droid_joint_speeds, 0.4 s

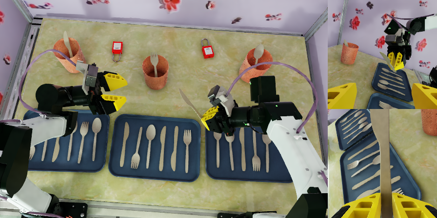R joints 8 90 63 -47 -52 -43, 298 -142 157, 9 80 -59, 86 -36 -36, 11. L joints -8 104 41 85 74 -39, 339 104 230, 14 -99 10, -94 -10 32, 58. Camera 57 -23 879, 34 1 -94, 7 -100 1

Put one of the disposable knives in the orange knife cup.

[0.26, 0.29, 0.32, 0.09, -0.26, -0.10, 1.00, -0.07, -0.01, 0.03, 0.03, 0.00, -0.01, 0.39]
